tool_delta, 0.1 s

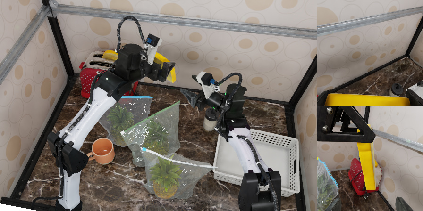R 117 783 714, -76 2 65, 64 -19 75, 66. L 14 718 776, 61 28 74, 77 0 -64, 92. Camera 1168, 0 79 62, 100 -1 0

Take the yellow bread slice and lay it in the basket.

R498500534501501492499 L502501499500500500497
